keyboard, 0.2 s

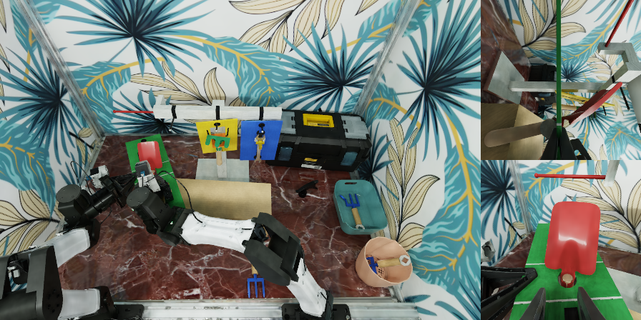R -261 651 444, -35 21 91, 93 0 36, 33. L -318 675 466, 63 3 77, 1 -100 3, 4. Camera 896, 1 78 62, 100 -2 0

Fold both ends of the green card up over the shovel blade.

R> d2 r1 s6 L> x4
